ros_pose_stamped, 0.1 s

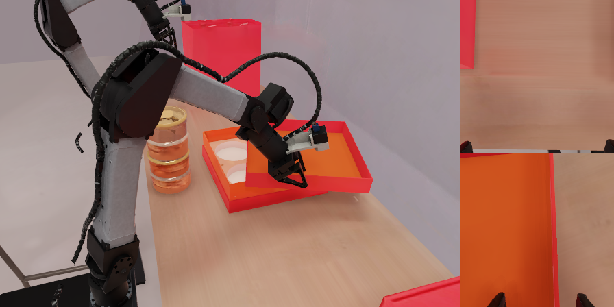R 447 -192 122, 64 -20 -74, -39 -92 -9, 51. L 248 374 298, 46 0 -89, 0 -100 0, 92. Camera 92 -737 586, 26 80 -54, 95 -30 1
right_pose: {position: {x: 0.4470, y: -0.1922, z: 0.1223}, orientation: {x: 0.911, y: -0.200, z: 0.360, w: 0.032}}
right_gripper: {position: 0.0507}
left_pose: {position: {x: 0.2480, y: 0.3739, z: 0.2979}, orientation: {x: 0.971, y: -0.002, z: 0.239, w: 0.000}}
left_gripper: {position: 0.0921}

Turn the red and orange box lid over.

right_pose: {position: {x: 0.4366, y: -0.1996, z: 0.1262}, orientation: {x: 0.922, y: -0.185, z: 0.334, w: 0.064}}
right_gripper: {position: 0.0514}
left_gripper: {position: 0.0932}
